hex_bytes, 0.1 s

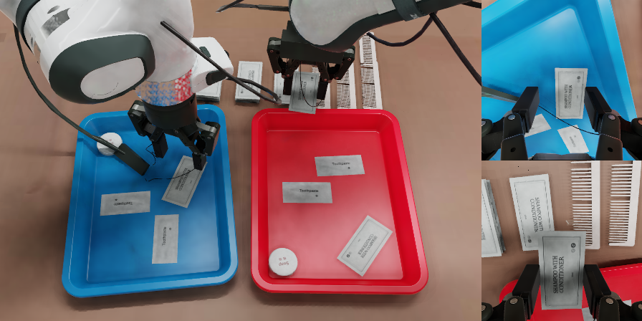R 107 636 526, 1 100 0, 99 -1 -16, 46. L -109 658 401, -2 100 -1, 94 1 -33, 56. Camera 702, -1 86 51, 100 1 0

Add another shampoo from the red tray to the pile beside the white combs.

8697D082B7FE80A7E08FC800800800800800800523
